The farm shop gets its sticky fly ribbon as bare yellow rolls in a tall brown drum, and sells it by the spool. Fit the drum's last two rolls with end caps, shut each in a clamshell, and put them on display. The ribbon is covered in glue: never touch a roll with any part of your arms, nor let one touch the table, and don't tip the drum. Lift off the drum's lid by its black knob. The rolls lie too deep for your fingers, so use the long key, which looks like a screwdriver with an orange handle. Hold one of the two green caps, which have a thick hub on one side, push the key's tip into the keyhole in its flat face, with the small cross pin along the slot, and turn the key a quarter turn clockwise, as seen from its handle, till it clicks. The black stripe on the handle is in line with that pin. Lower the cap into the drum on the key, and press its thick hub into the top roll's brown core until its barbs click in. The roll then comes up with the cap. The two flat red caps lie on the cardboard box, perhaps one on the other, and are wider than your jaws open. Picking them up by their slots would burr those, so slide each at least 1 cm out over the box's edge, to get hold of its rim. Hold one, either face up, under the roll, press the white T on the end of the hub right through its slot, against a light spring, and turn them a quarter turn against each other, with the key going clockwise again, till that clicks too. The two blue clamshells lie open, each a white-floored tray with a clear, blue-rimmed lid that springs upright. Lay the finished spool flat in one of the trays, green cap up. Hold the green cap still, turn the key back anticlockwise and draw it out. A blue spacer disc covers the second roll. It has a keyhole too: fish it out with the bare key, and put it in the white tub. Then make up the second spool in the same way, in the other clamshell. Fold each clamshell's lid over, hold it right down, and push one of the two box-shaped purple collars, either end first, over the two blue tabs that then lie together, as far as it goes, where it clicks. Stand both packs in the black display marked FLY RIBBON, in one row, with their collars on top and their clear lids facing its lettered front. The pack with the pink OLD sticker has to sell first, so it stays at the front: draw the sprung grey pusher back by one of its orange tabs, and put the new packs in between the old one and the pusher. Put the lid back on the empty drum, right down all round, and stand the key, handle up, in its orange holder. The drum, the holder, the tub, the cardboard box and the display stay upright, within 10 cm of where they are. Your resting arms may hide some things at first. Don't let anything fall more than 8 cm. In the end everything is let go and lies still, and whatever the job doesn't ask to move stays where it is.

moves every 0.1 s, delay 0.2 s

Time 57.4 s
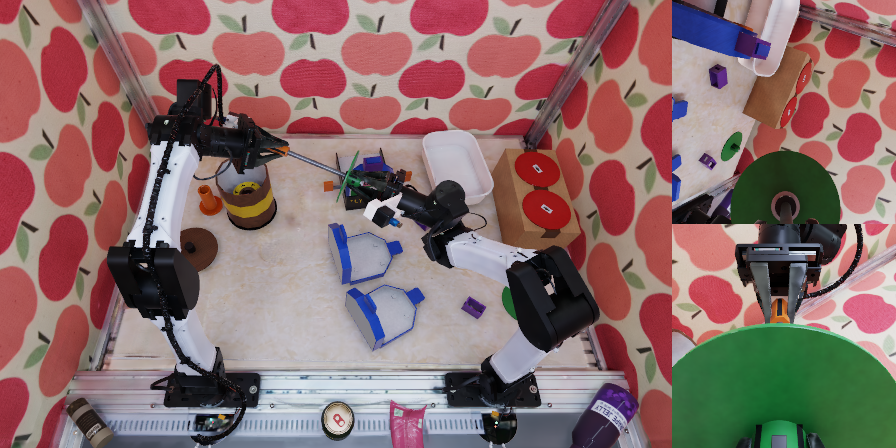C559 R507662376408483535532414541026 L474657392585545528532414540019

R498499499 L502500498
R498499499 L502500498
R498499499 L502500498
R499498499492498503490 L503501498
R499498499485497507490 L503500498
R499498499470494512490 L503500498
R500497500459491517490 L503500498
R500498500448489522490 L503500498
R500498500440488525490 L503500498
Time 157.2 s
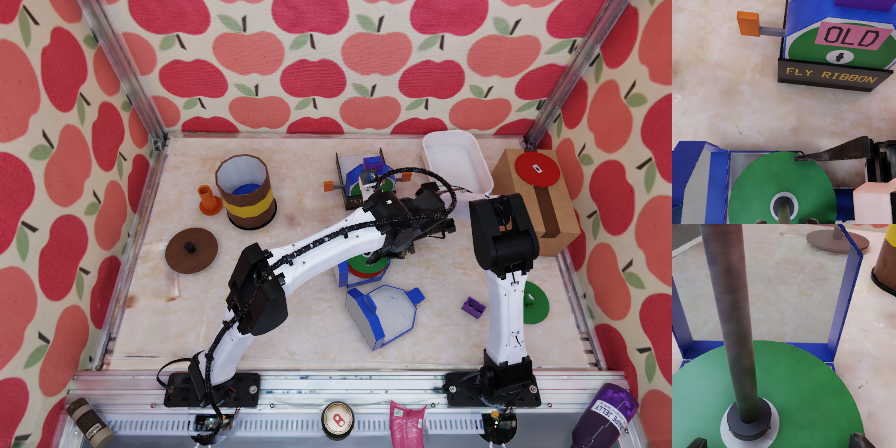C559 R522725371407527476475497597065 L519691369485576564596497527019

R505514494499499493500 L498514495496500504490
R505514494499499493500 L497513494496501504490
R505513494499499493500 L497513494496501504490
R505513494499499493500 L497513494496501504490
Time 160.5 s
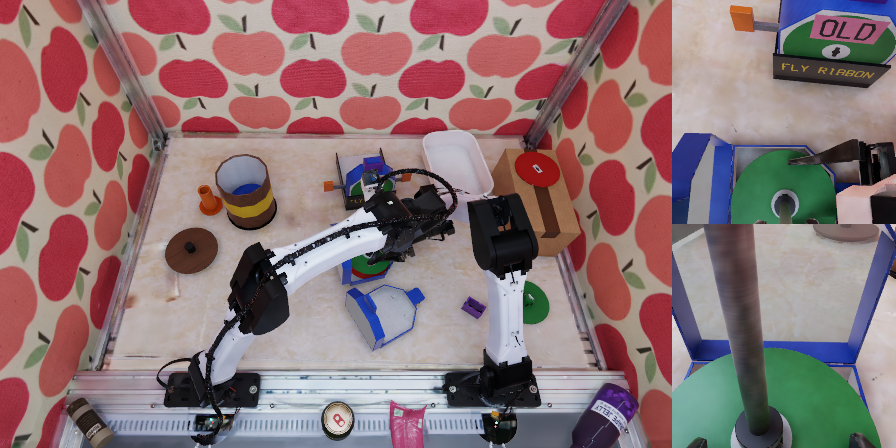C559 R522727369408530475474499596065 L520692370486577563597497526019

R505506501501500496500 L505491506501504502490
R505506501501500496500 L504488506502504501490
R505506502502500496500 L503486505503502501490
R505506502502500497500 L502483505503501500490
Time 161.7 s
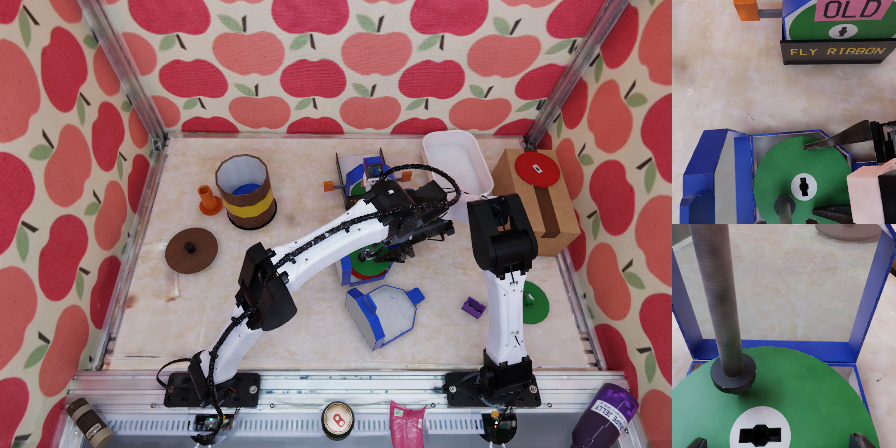C559 R522727369408530474473500596065 L518689368483581556598507519020

R505506502501500496500 L514487518512497492490
R505506502501500496500 L514487518512497492490
R505506503501501497500 L513487517511497493490
R505506503502501497500 L511488515510497494490
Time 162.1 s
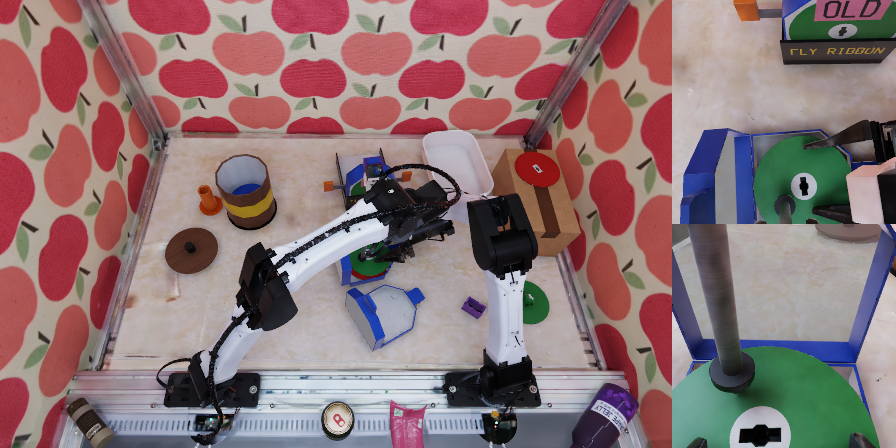C559 R522727369408530474473500596065 L519689368484581556598507518020

R505506503502501497500 L508490512509497496490
R506506503502500496500 L504494508506498497490
R506506502501500496500 L503497504503499498490
R505506503501501496500 L502499502
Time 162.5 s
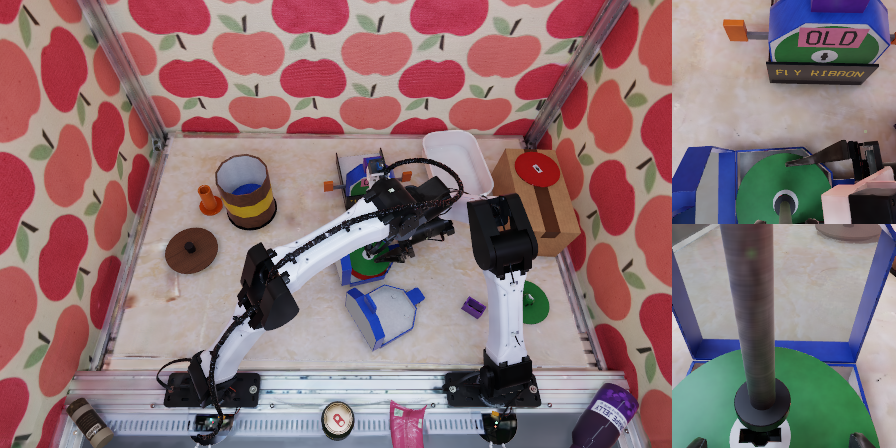C559 R522727369408530474473500596065 L521687371486578561598501520020

R505506503502501497500
R505506503502501497500
R505506503501501496500
R506506502501501496500
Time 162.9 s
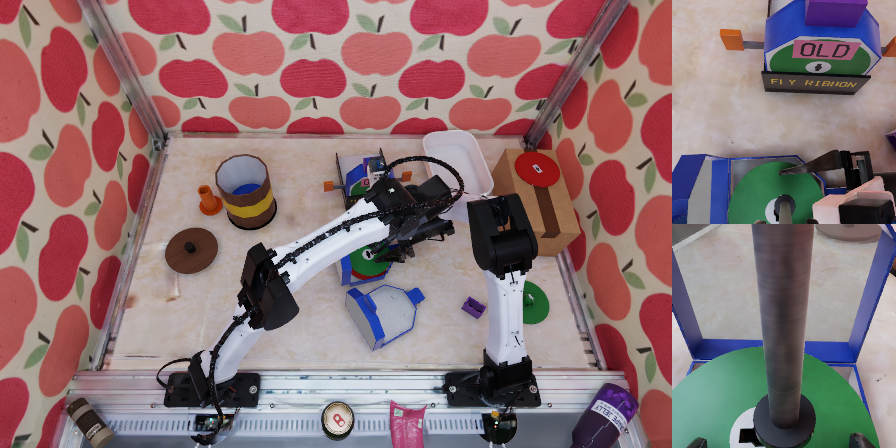C559 R522727369408530474473500596065 L522686372487576563598499521020

R505506502501501496500
R506506502501501496500
R506506502501500497500
R506506502501500497500
R505506503502501497500
R505506503502501496500
R505506503501501496500
R505506502501501496500
R506506502501501496500
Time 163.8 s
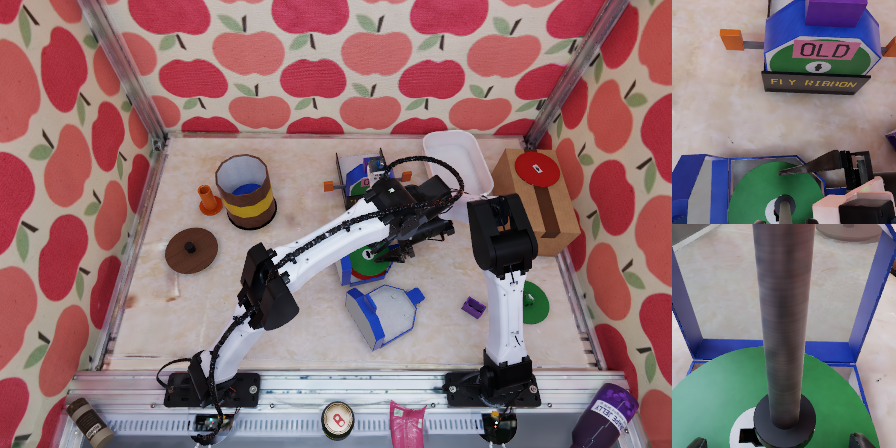C559 R522727369408530474473499596065 L522686372487576563598499521020

R506506502501500496500 L496494497499500502490
R506506501501500496500 L493488495498500504490
R506504501501500496500 L495482496498500502490
R507502502501500496500 L497481496499500501490
R510497501501500496500 L496484501500500499490
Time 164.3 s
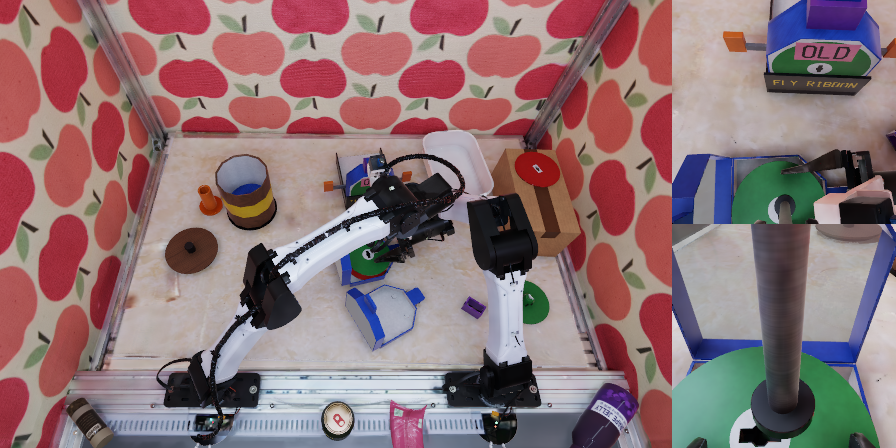C559 R522727369408530474473499596065 L522683372487576563598499521020

R512493502500500495500 L495487505501500498490
R523488502500503493500 L486483514503498495490
R533482503501505491500 L479475521506497492490
R548477505502509488500 L465462531509495489490
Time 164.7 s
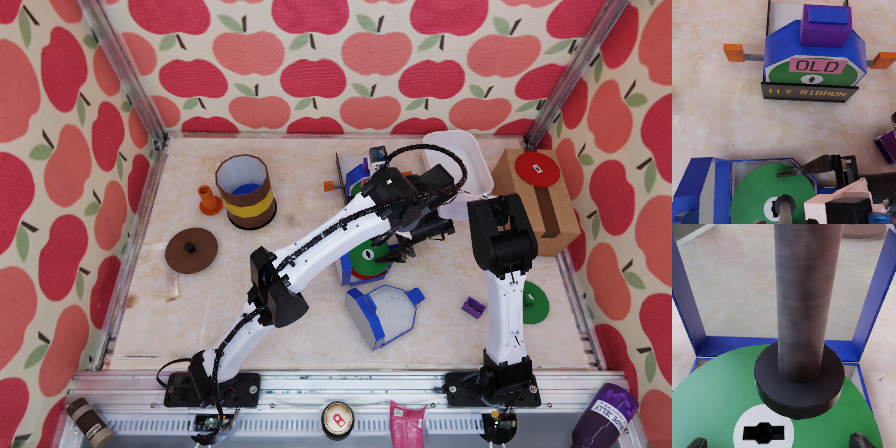C559 R523727368409532473472500596065 L522678372488576564598497521020

R558471505503512487500 L457446535513494485490
R554465505504513489500 L454435537516494483490
R546462504504512493500 L455435537517494483490
R531464503504509497500 L456441536517494485490
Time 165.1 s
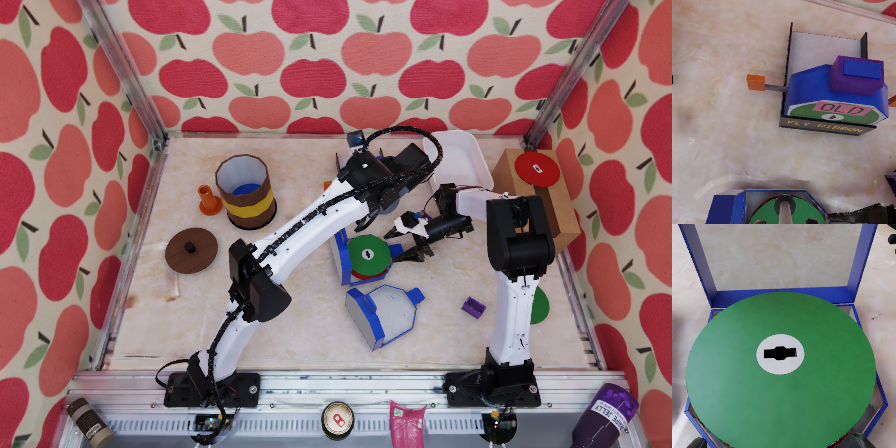C559 R537727369413545480480503598065 L511673382487573567596491528020

R521469502503506500500 L457448534516495488490
R511473501502504502500 L454456529514495491490
R505474502503503504500 L451460524512495494490
R502474503504503505500 L446468516509495497490
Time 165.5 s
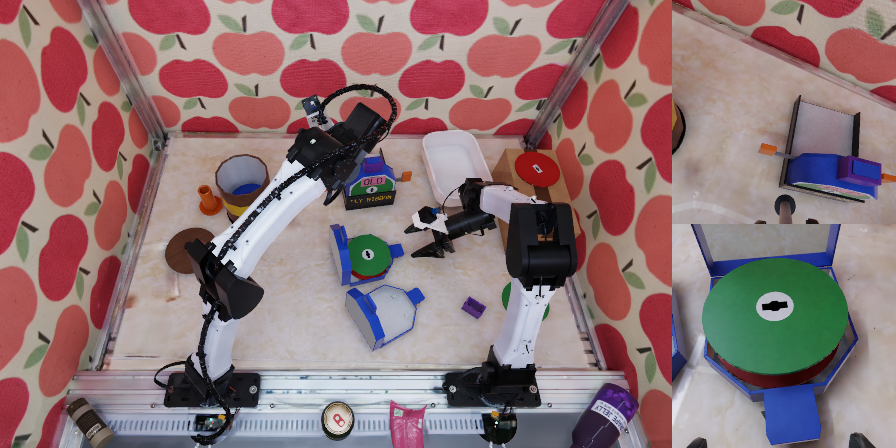C559 R547723370416553488487502599065 L495659394488565575590476536020

R501473504504503505500 L442474510506495499490
R501473504504503505500 L438483504503495502490
R501473504504503505500 L435487501501495503490
R501475503504503505500 L435491499499496504490
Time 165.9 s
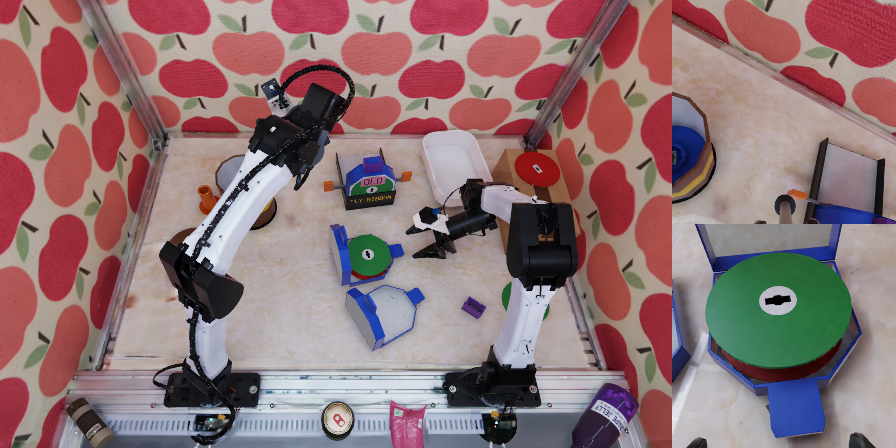C559 R547723370416554488487503599065 L476655400480563575587476543020

R500481503502502505500 L435491499499496504490
R498489501500501505500 L443491499499496503490
R497496501499501504500 L450491499500497502490
R498499502 L465490498502499501490
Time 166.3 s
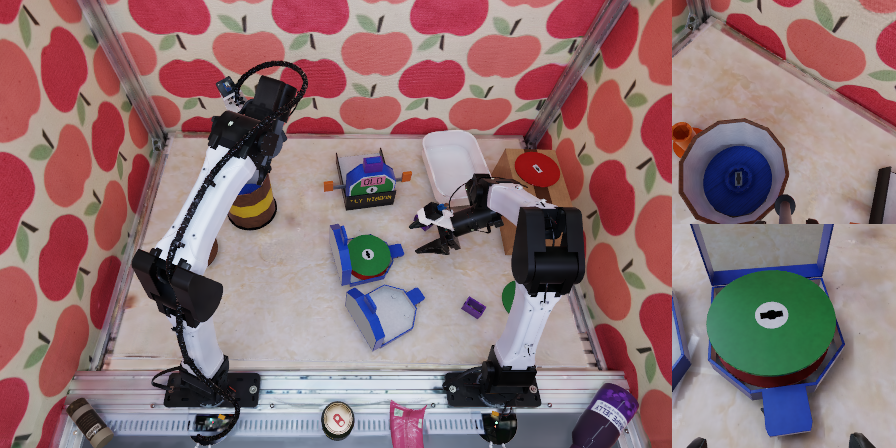C559 R548717370415552491489499599065 L453657400469566569583485553020

R499500502 L475489497503499500490
R500502502 L489486498505501499490
R500502502 L497483499506502498490
R501503502 L500483499506502498490
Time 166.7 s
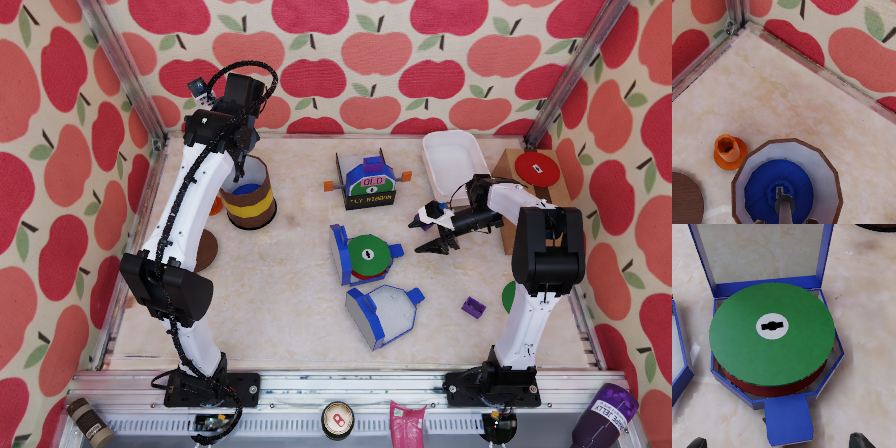C559 R548716370414550491490500599065 L440658400463567564581490558020

R501503502 L500483499506502498490
R501502502 L499483499506502498490
R500502501 L499483499506502498490
R500502501 L499484499506501498490
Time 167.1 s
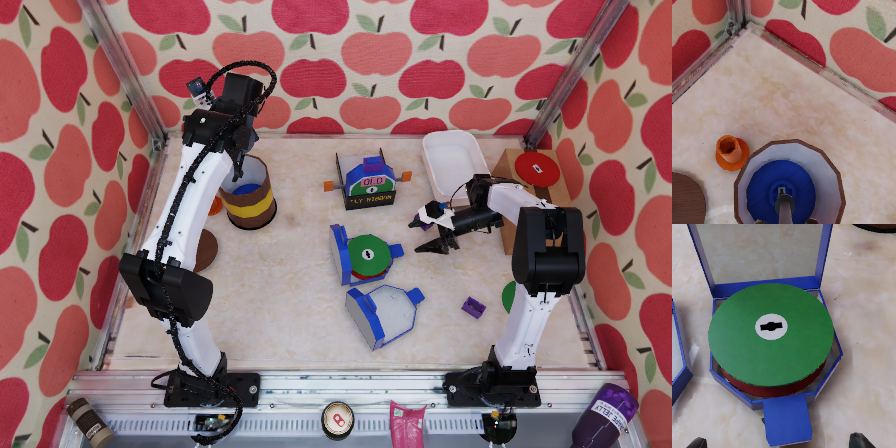C559 R548716370413549492490499600065 L440658400463568564581490558020

R500502500 L499488500505500498490
R500502500 L500495501503500499490
R500502500 L500501503
R500502500 L500504502
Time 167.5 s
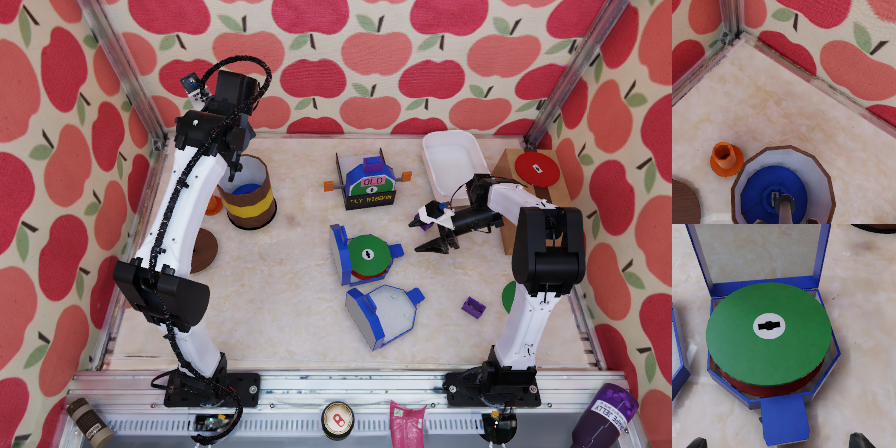C559 R548716371413550492490498599065 L440654399465565568582486556020

R500502500 L500504501
L500504501
L500503500
L500502500
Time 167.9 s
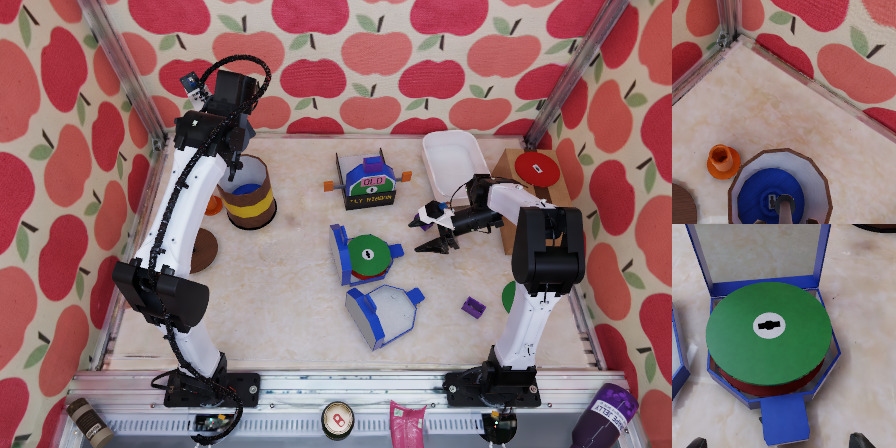C559 R548716371413549492490499600065 L440654400465564568582485556020

L500502500
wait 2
L500506501498499500490
L500511502496499500490
L500522507492498500490
L500533512489497500490
L501544518486496500490
L502547520486496500490
L502534514489496499490
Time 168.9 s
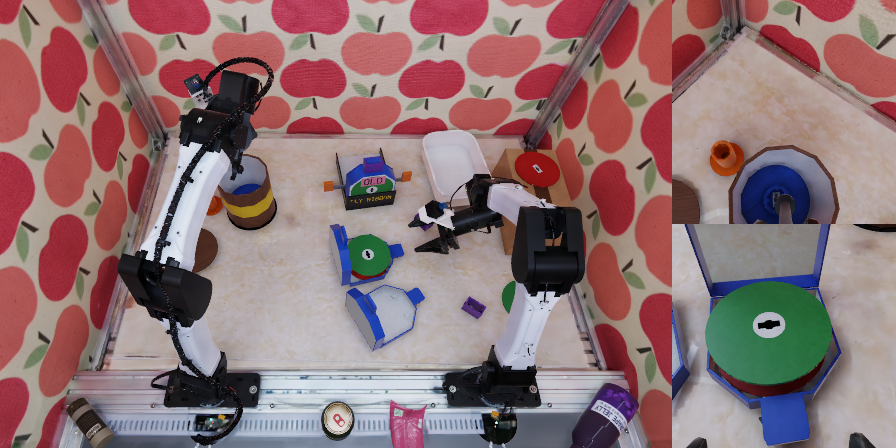C559 R548716371413549492490499600065 L440659402464568564581489557020

L501528511492497499490
L500523508495498499490
L500523508496498499490
L501523509496499500490
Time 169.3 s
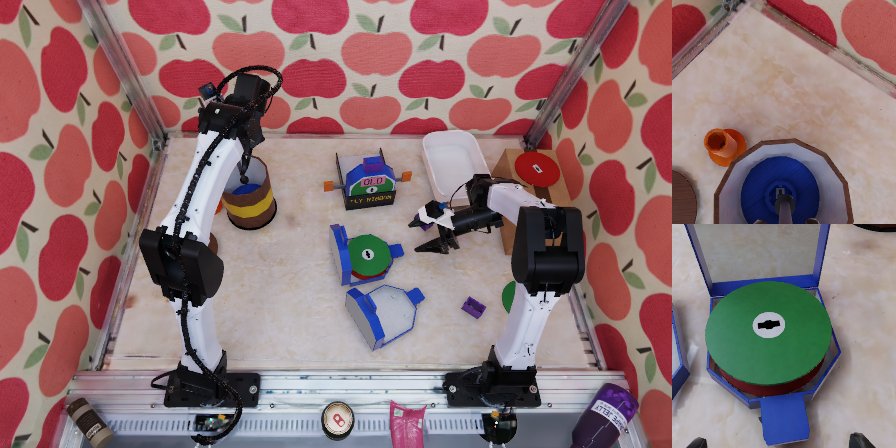C559 R548716371413549492490499600065 L441670408462574556580496560020

L501526508496499500490
L501527505496499500490
L500524503497499500490
L500519503
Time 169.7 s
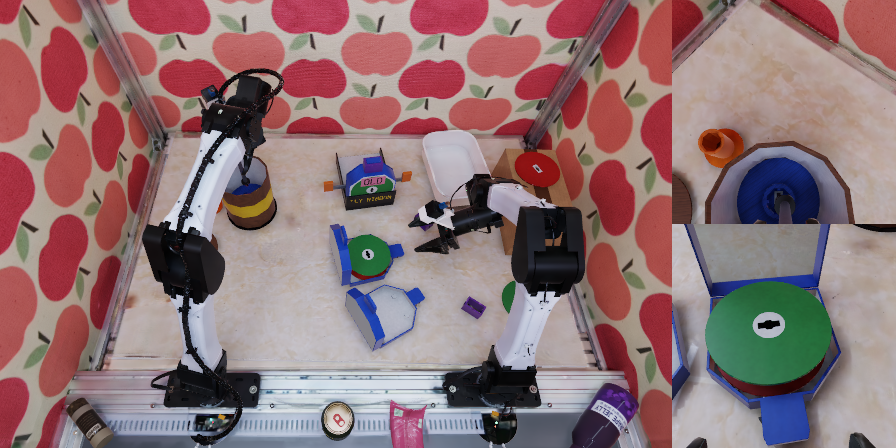C559 R548716371413549492490499600065 L441675409462575554580497560020

L500514503
L499511501499498500490
L499510499
L499510497498499500490
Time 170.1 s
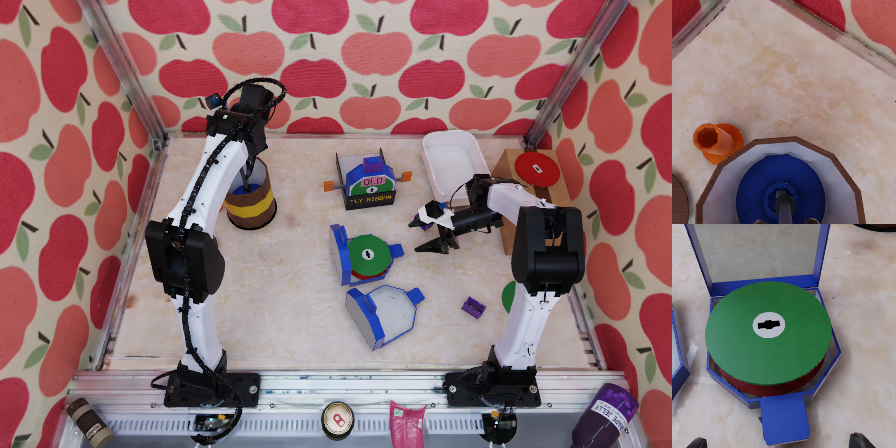C559 R548716371413549492490499600065 L441680410462576553580498560020

L499508496
L499503497
L499500498
L499500498
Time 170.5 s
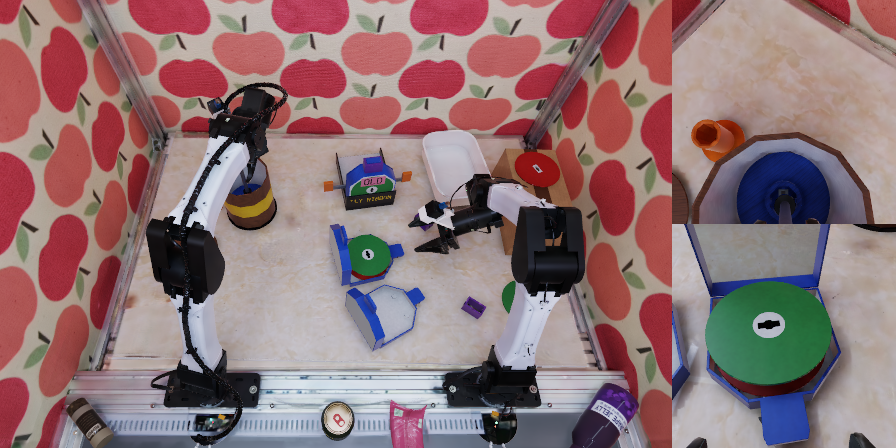C559 R548716371413549492490499600065 L441683410462577551580500560020

L499500498
L499500497
L499500497
L499500497
L499500497
L499500497
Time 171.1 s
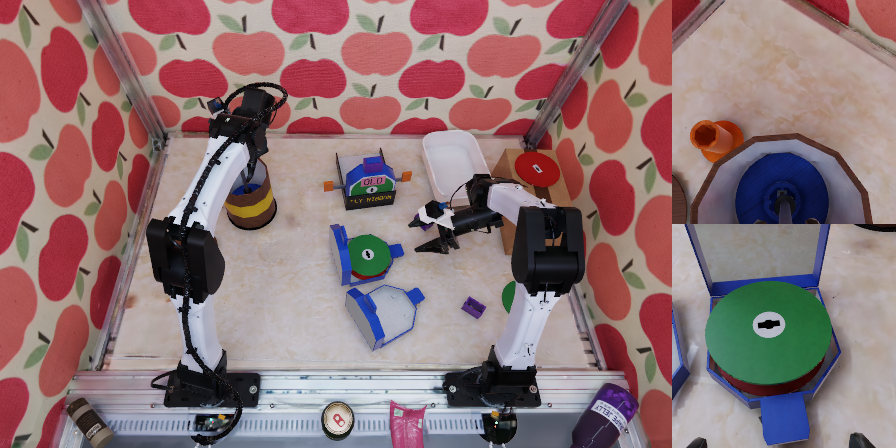C559 R548716371414550492490499600065 L441683410462577552580499560020

L499500498
L499499498
L499498499
L500498499
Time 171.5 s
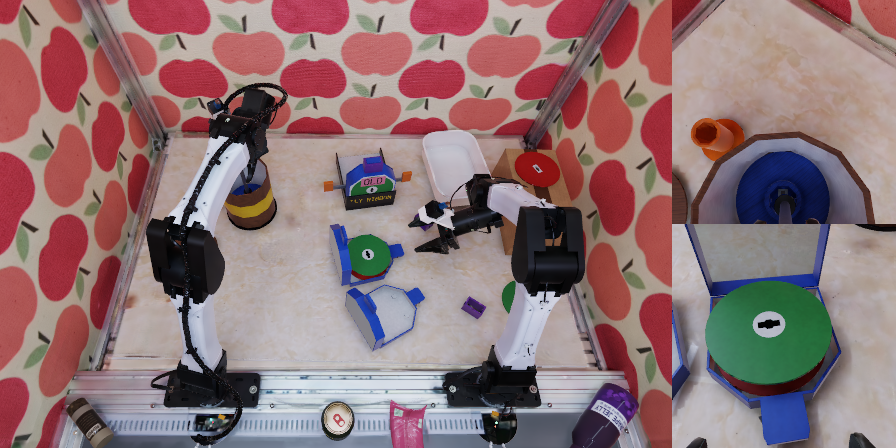C559 R548716371414550492490499600065 L441683409461577551579499561020

L500498500
L500498500
L500498500
L500498500
L500498500
L500498500
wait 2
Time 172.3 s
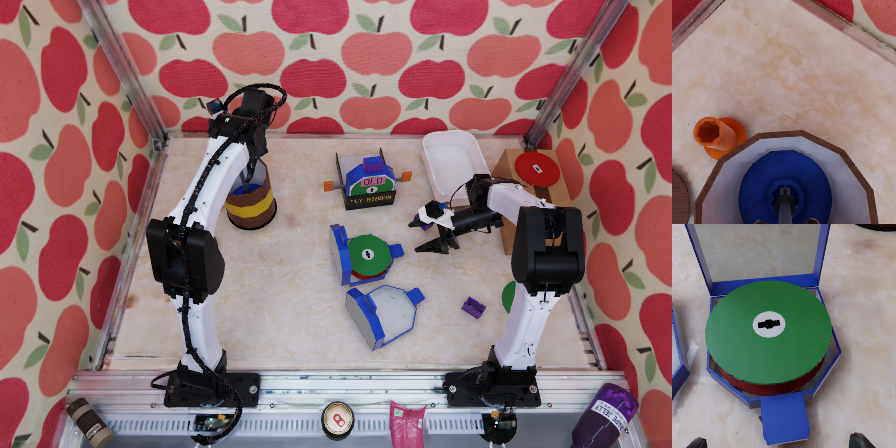C559 R548716371414550492490499600065 L440683409461577551579500561020

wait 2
L500501502
L501501503
L501505503
L500507504501500500490
L500508504
L500509503
L500507503
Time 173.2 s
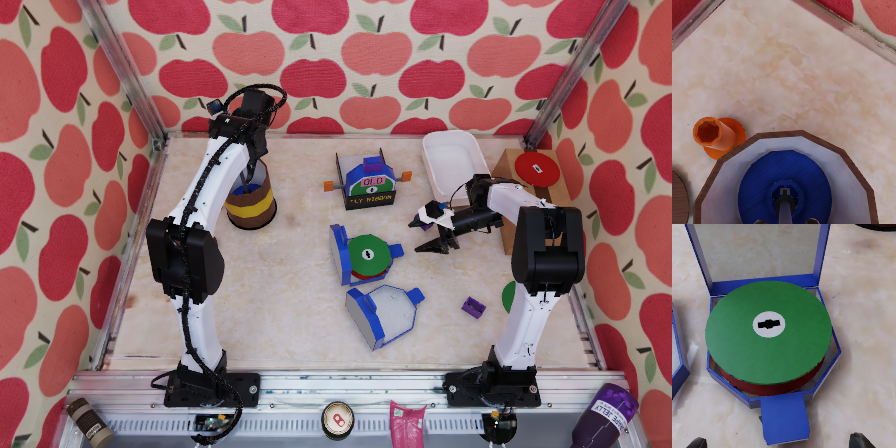C559 R548716371414550492490499600065 L440684409461577550579500561020

L500505503
L500504503
L499503503501500500490
L499502502
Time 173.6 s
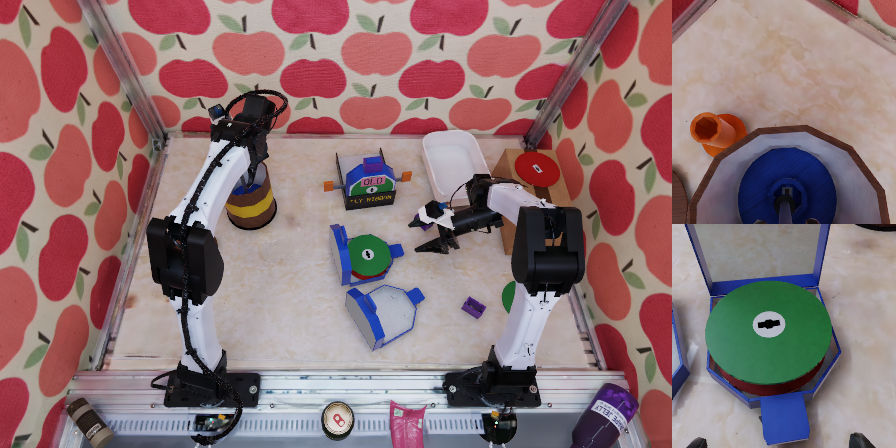C559 R548716371414550492490499600065 L440687409461577550579500561020

L499501502
L500501502
L500501502
L500501502
L500501502
L500501502
hold
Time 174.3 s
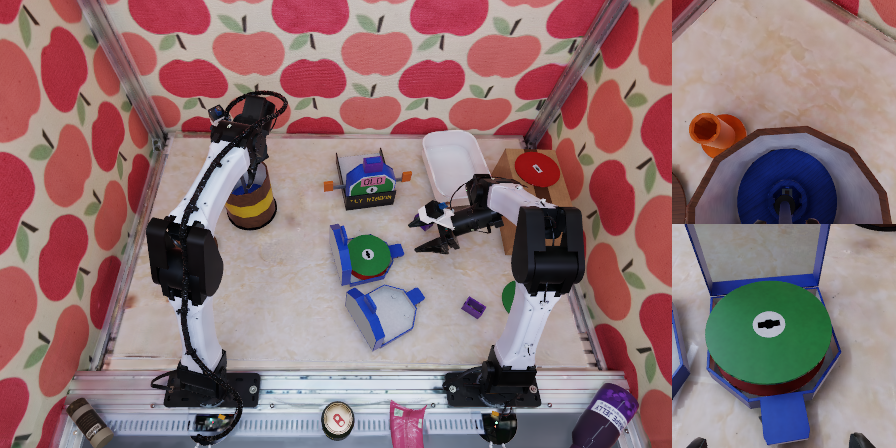C559 R548716371414550492490499600065 L440688409461577550579500561020

hold
hold
hold
hold
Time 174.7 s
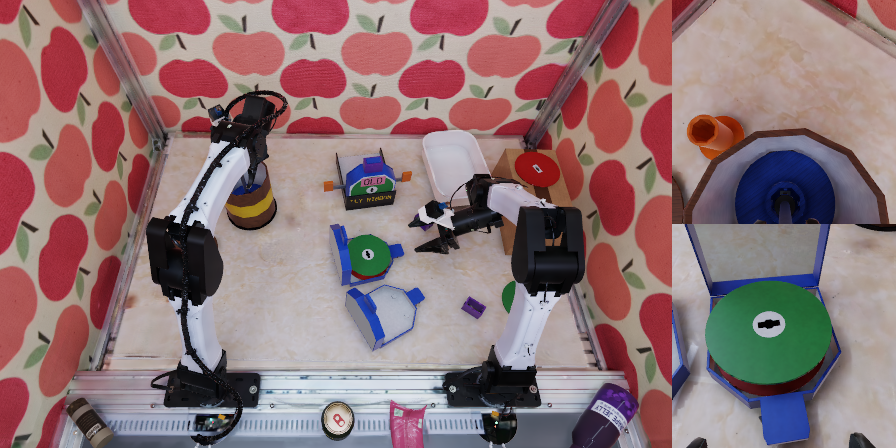C559 R548716371414550492490499600065 L440688409461577551579500561020

L500501501
L501502502501500500490
L501505502
L501507502
L501508502
L501507502
L501506502
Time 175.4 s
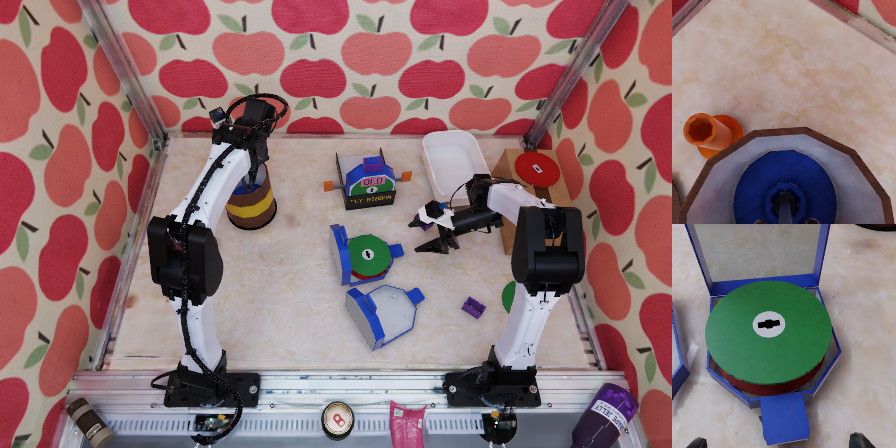C559 R548716371414550492490499600065 L440690409461577550579500561020

L500505501
L500504501
L500503501
L500504501
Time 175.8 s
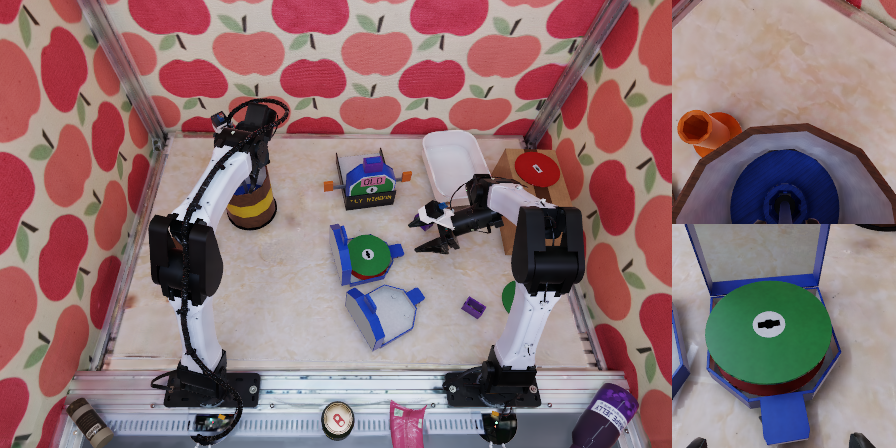C559 R548716371414550492490499600065 L440693409461577550579500561020

L500506500499500500490
L500506500
L500506501
L500506501
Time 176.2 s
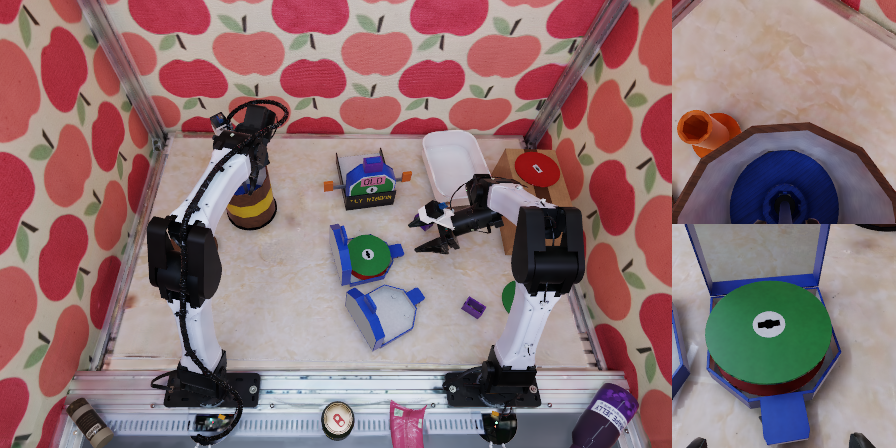C559 R548716371414550492490499600065 L440693409461577551579499561020

L500506501
L500506501
L500506501
L500506501
L500506501
L500505501
L501505501
L500505501
L500505501
L500505500
L500505500
L501505500
L501505500
L501504500
L503503503500505500490
L506503506500511500490
L508502507500521501490
L510502507501529500490
L511502505501538500490
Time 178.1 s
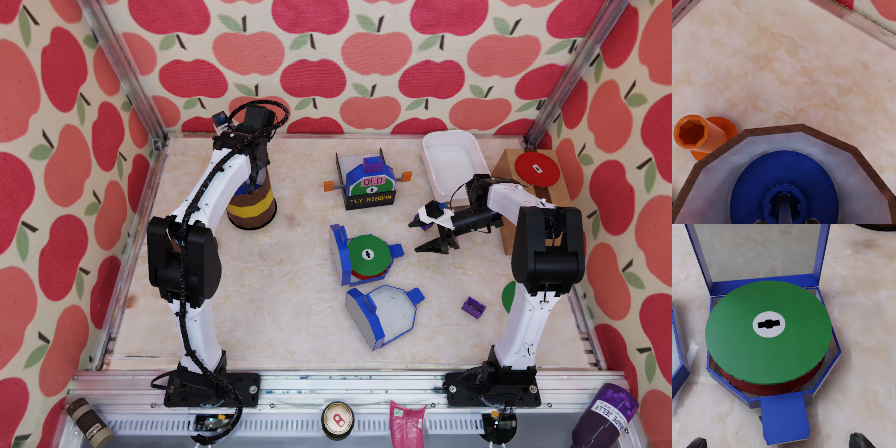C559 R548716371414550492490499600065 L441693410463576553582500557020

L513502504500544501490
L515503502500548501490
L516503500500550502490
L516505496500551502490
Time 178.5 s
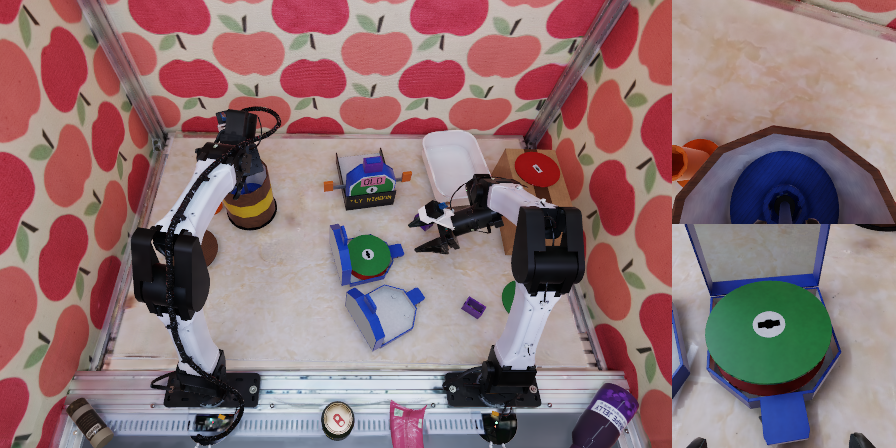C559 R548716371414550492490499600065 L441693410482576562596499528020

L517506493499551502490
L516507490499552502490
L516507488499551502490
L515508487498551502490
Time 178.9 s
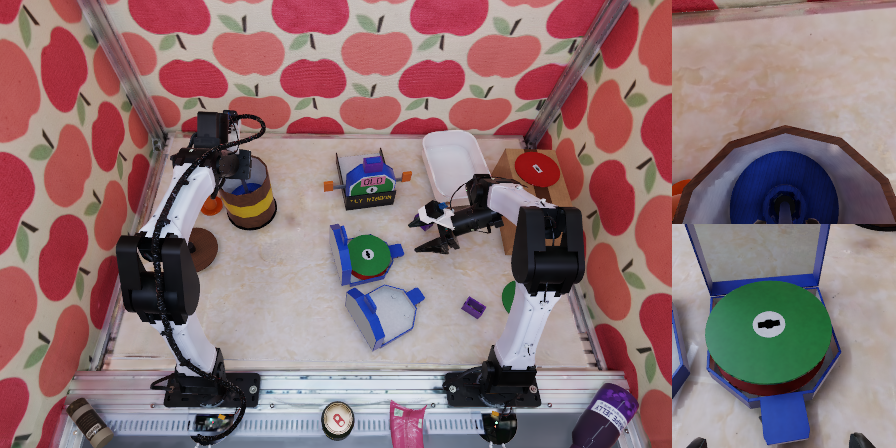C559 R548716371414550492490499600065 L442693410511576564599499485020

L515508485498551503490
L513508483498550503490
L512508480497550502490
L509505482497545502490
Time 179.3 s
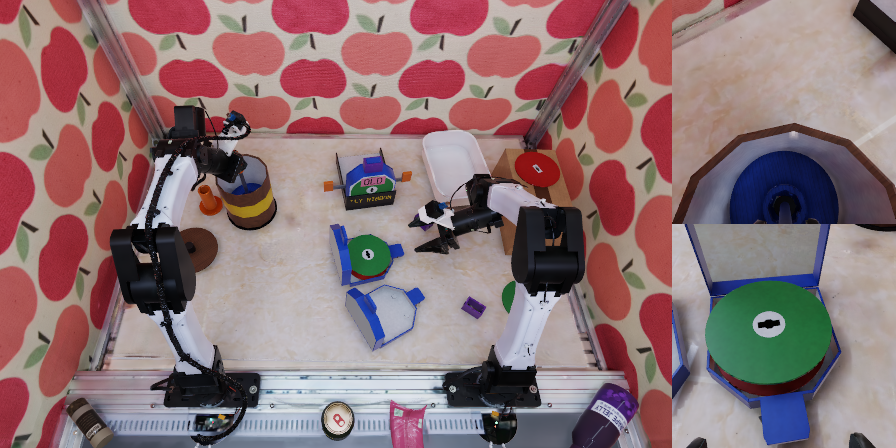C559 R548716371414550492490499600065 L444693410537576553582499443020

L507503483497540501490
L505493485498526501490
L503483488498514501490
L503476489499507501490
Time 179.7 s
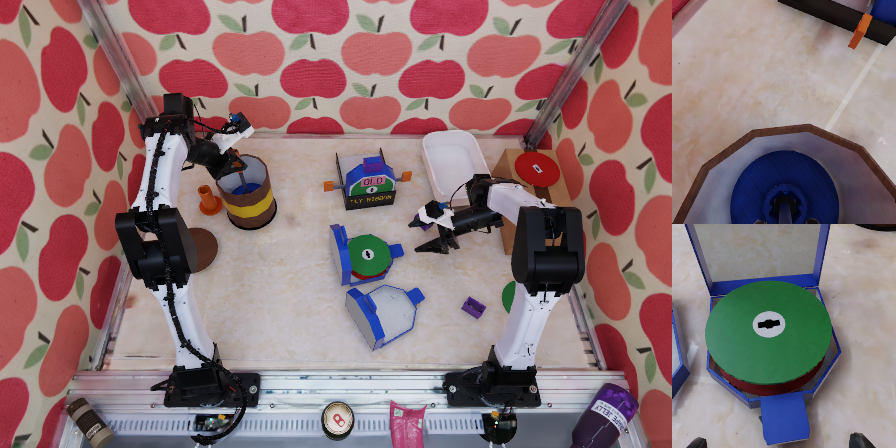C559 R548716371414550492490499600065 L444693409554577534555498416020

L503470490500504501490
L503469492503503500490
L503473494504502501490
L503480495503502500490
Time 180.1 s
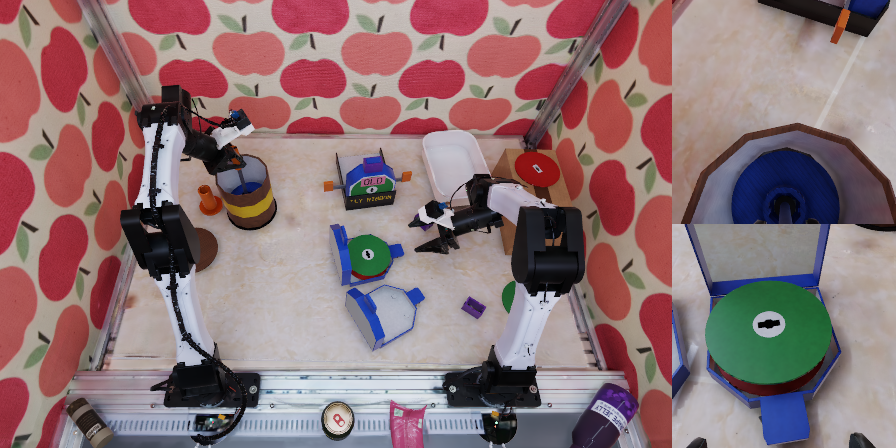C559 R548716371414550492490499600065 L444689409556578529548498412020

L502483495503502500490
L502485495503502500490
L502485495503502500490
L503485495503502500490
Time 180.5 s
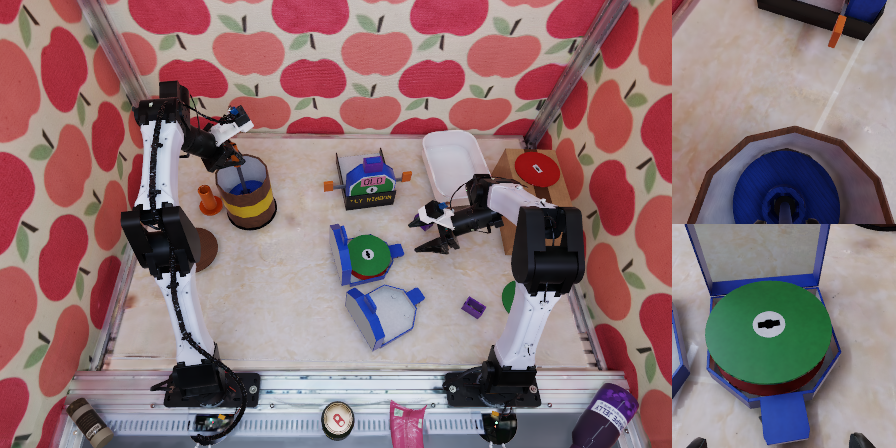C559 R548716371414550492490499600065 L444687409556578529548498412020

L502485495503502500490
L502486496
L502487497
L502490497
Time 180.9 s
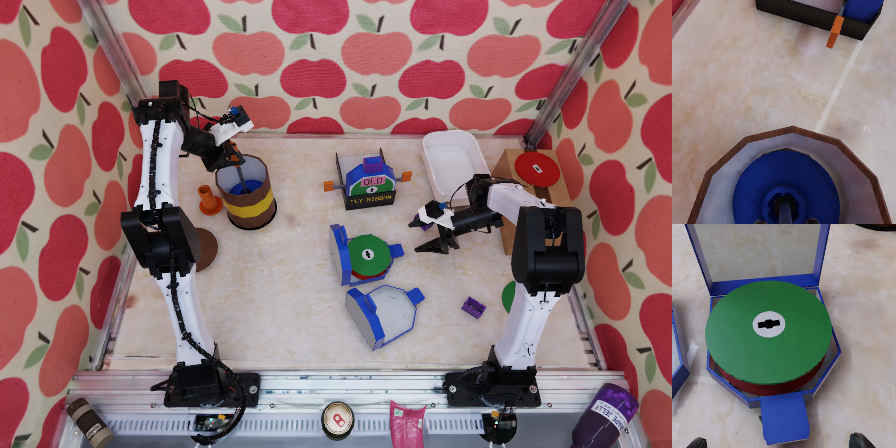C559 R548716371414550492490499600065 L444686409556578529547499412020

L502493498
L501495498
L501495498
L501495498
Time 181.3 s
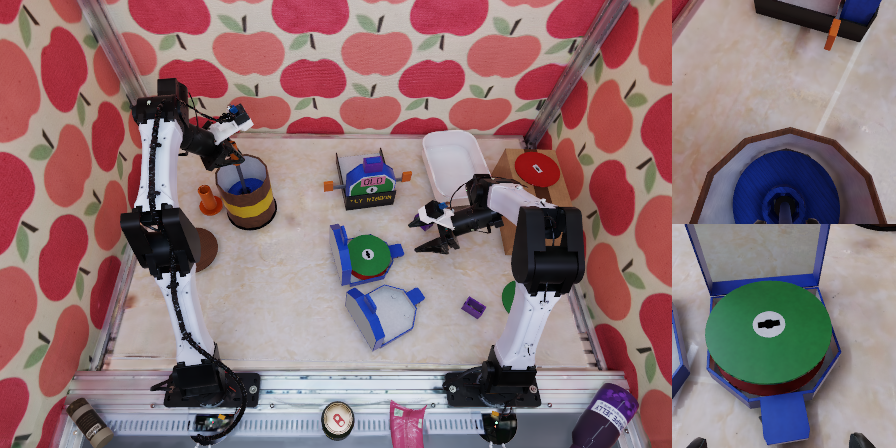C559 R548716371414550492490499600065 L444685408556578529546500411020

L501495498
L501495499
L501496499
hold
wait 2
